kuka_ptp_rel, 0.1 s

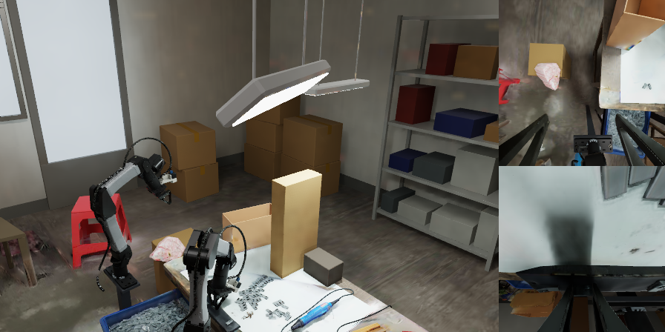R joints 33 100 60 -62 -8 33, 190 -160 29, -25 1 -97, -2 -100 0, 27. L joints 12 77 97 -83 6 12, 276 354 296, 46 0 -89, -2 -100 -1, 93. Camera -526 -1172 1089, 62 70 -35, 75 -67 0

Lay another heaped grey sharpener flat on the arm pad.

R: PTP_REL {A1 0.08, A2 -0.74, A3 0.35, A4 -1.02, A5 -0.01, A6 0.08}
R: GRIP(22.7)
